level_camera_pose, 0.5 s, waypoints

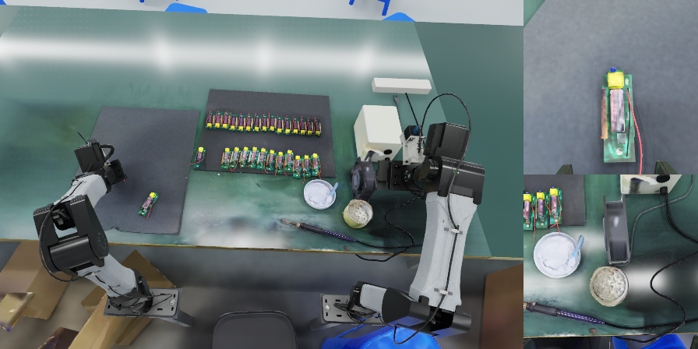R 350 665 374, 2 87 49, 100 0 -4, 92. L -482 906 512, -29 78 56, 89 0 46, 51. Camera 981, 2 87 49, 100 -2 0
R587666343502587549600500496092 L380726378471578556589500546051

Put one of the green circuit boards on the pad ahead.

L375738388470578555588500548050
